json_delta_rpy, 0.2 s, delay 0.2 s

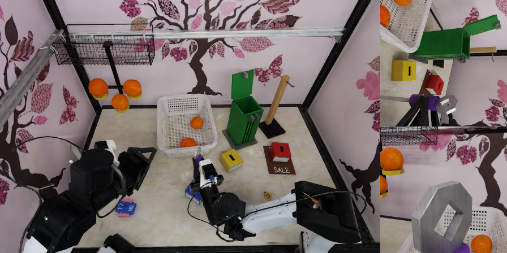R 240 48 258, 95 28 17, 28 -96 2, 24. L 180 187 368, 77 -49 -41, 23 -40 89, 59. Camera -139 77 873, 65 -1 -76, -2 -100 -1

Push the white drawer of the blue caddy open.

{"right": {"position": {"x": 0.2, "y": -0.2, "z": 0.0}, "rotation": {"roll": -0.2, "pitch": 0.0, "yaw": 8.1}, "grip": 0.00}, "left": {"grip": 0.64}}
